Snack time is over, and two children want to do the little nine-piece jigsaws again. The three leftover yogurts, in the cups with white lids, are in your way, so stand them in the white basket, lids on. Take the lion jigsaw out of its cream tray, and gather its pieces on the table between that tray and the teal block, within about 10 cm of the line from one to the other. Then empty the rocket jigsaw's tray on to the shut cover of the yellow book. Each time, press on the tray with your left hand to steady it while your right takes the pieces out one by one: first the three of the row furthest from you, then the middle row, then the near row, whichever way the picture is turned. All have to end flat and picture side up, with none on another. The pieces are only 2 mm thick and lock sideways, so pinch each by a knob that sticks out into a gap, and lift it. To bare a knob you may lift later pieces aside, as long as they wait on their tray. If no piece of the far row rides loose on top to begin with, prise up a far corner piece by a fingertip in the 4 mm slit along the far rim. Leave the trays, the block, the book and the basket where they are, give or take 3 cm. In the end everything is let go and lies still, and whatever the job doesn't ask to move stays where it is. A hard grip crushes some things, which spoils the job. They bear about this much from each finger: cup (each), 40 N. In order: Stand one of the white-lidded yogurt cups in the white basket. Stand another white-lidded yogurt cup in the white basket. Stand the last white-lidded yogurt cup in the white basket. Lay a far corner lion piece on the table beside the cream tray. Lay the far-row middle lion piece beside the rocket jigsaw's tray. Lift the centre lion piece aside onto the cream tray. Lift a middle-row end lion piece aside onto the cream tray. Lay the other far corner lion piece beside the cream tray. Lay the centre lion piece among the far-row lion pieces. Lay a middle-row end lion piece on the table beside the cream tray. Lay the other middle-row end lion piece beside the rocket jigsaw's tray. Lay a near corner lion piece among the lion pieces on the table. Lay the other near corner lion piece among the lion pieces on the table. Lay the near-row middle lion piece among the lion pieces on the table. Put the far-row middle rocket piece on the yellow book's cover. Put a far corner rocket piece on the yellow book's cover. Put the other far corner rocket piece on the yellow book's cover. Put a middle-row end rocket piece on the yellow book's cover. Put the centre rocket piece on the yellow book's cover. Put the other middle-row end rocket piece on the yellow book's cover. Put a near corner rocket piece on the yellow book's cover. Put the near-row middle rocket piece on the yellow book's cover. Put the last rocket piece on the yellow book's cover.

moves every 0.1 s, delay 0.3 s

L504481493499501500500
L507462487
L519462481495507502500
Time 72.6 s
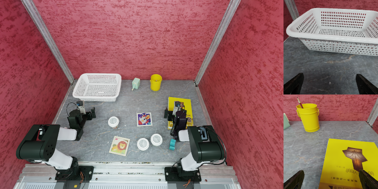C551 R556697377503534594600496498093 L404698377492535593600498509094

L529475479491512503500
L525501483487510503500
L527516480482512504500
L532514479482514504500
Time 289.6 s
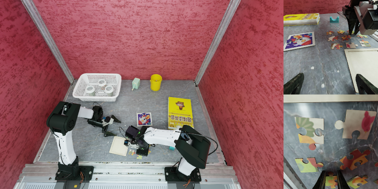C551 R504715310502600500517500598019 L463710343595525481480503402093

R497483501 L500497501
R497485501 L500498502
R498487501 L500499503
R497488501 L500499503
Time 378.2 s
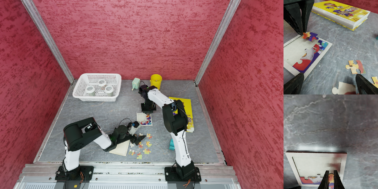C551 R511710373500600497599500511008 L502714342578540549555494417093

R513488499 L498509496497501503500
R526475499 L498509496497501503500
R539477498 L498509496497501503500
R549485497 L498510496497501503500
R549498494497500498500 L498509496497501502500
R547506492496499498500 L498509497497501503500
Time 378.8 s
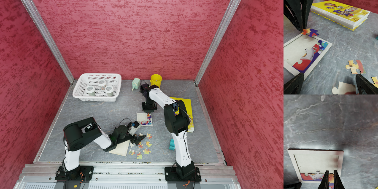C551 R516705375498600499599502510008 L502714342578540549555494417093

R544506494497498498500 L498510497497501503500
R542503497499497499500 L498509496497501502500
R543501500 L498509496497501502500
R544501501500497499500 L498509496497501503500
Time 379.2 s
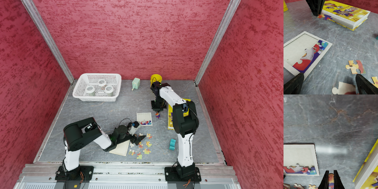C551 R532704373499600497600501507008 L502714342578540549555494417093

R543502500 L498509496497501503500
R543503500499497499500 L498509496497501503500
R544503498499497499500 L498509496497501503500
R543503498499497499500 L498509497497501503500
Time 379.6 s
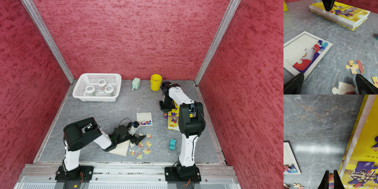C551 R546703374499600498600501506008 L502714342578540549555494417093

R544502498500497499500 L498509497497501502500
R544502498500497499500 L498509497497501503500
R542502498499497499500 L498509496497501503500
R543503498499497499500 L498509496497501502500
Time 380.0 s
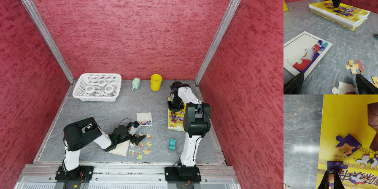C551 R560703374499600498600501505008 L502714342578540549555494417093

R541503499499497499500 L498509496497501503500
R537503500499497499500 L498509496497501503500
R530503502499497499500 L498509496497501502500
R522510502498496499500 L498509497497501502500
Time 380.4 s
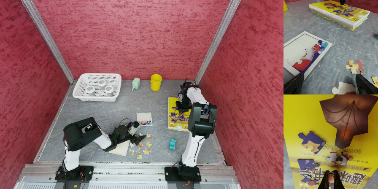C551 R574703373499600499600501505008 L502714342578540549555494417093

R516516501497497499500 L498509497497501503500
R513520500496497499500 L498509496497501503500
R510519500496498500500 L498509496497501503500
R507517499496499500500 L498509496497501502500
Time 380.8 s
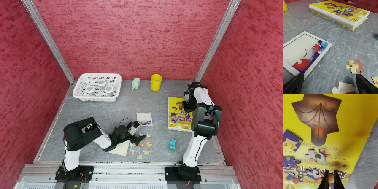C551 R581702373499600501600501506008 L502714342578540549555494417093

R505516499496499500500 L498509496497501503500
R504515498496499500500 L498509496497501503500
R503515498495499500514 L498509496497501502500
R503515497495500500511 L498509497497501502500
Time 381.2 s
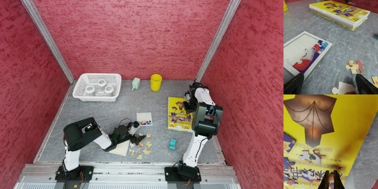C551 R583703373499600501600500507008 L502714342578540549555494417093

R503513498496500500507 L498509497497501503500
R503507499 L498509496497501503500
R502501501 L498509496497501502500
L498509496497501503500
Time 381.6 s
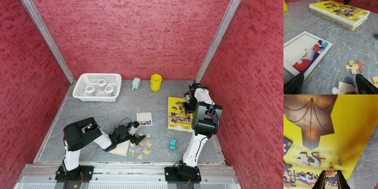C551 R583706373499600498600501507019 L502714342578540549555494417093

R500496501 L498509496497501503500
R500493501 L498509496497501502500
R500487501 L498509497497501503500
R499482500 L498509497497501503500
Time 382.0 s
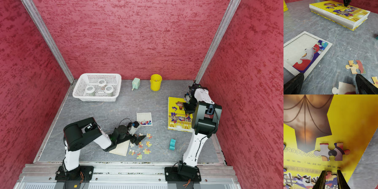C551 R584707373500600498600501507019 L502714342578540549555494417093

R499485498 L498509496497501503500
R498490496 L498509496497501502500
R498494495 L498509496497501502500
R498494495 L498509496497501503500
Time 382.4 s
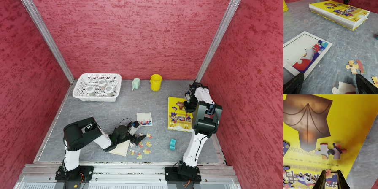C551 R584704375500600499600500507019 L502714342578540549555494417093

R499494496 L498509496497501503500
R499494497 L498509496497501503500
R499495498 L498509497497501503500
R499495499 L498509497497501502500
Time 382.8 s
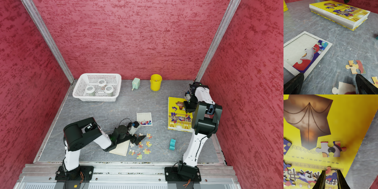C551 R584704374500600498600500507019 L502714342578540549555494417093

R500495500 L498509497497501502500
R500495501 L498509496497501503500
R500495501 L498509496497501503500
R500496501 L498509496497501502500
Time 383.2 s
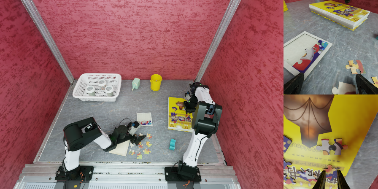C551 R584703373499600497600501507019 L502714342578540549555494417093

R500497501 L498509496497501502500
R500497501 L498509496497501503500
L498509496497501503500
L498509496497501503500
